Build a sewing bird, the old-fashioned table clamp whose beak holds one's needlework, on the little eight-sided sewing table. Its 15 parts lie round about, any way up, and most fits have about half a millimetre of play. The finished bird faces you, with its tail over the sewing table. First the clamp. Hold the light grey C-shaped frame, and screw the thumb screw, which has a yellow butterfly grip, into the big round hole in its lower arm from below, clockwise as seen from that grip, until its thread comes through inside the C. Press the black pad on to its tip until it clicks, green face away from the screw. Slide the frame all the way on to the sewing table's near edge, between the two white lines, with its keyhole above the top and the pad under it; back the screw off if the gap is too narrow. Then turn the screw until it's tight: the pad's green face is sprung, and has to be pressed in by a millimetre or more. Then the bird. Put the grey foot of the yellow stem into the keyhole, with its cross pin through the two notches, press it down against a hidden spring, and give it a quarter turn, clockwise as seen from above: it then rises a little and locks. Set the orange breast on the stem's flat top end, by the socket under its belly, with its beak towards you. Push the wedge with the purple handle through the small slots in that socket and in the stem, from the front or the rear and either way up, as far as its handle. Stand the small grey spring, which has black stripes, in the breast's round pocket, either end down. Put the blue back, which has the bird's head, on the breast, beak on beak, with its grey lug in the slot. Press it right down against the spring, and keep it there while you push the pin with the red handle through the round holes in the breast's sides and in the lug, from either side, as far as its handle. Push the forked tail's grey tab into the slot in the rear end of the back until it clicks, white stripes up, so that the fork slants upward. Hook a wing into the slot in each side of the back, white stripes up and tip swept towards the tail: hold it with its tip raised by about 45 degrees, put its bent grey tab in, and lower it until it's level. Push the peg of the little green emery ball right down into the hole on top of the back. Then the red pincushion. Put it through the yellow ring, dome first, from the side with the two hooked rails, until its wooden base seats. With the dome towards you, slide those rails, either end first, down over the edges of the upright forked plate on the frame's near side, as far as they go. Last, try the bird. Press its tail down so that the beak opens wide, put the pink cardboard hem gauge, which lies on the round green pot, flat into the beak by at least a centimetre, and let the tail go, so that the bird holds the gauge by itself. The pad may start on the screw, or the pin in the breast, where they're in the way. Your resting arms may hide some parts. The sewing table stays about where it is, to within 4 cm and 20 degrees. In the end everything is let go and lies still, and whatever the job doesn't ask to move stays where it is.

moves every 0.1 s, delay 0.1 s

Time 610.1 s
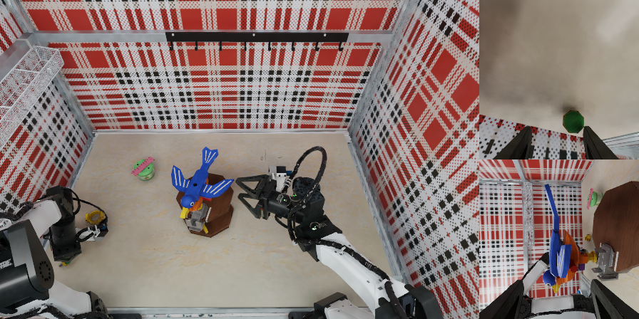C551 R502657353411509545508600496068 L370716330465593487550506414049

L503514485494498498500
L504514483493498497500
L505513483493498497500
L506510485493499497500
L507508485494499497500
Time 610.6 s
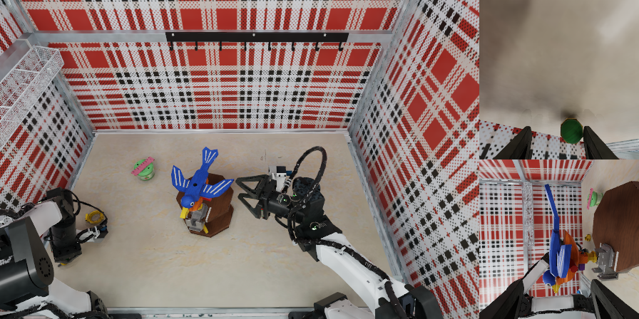C551 R502657353411509545508600496068 L369718329465593486551507414049

L507507485494499497500
L507507485493499497500
L507507484493499497500
L507507484493499497500
L507507484493499497500
L507507484493500497500
L507507484493499497500
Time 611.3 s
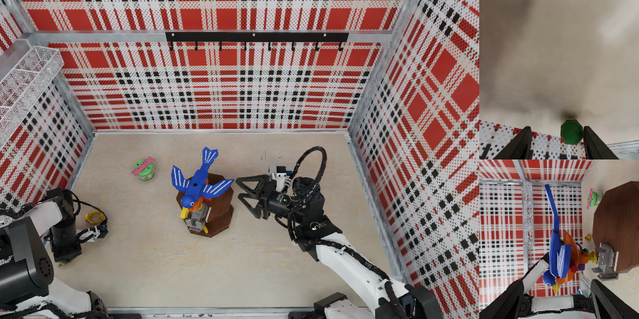C551 R502657353411509545508600496068 L369718329465593486551506414049

L507506486494499497500
L506505487494499498500
L506504487495499498500
L506504487495499498500
L506504488495500497500
L505504489495500498500
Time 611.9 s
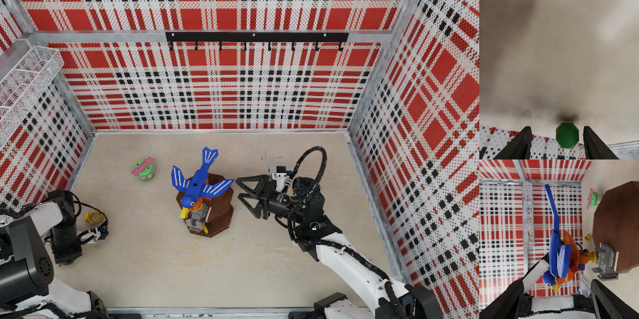C551 R502657353411509545508600496068 L369719328465593485551505414049

L505503489495500498500
L505503489495500498500
L505503489495500498500
L505503489495500498500
L505503489495500498500
L505503489495500498500
L505503491496500498500
L503502494497500499500
L502501496
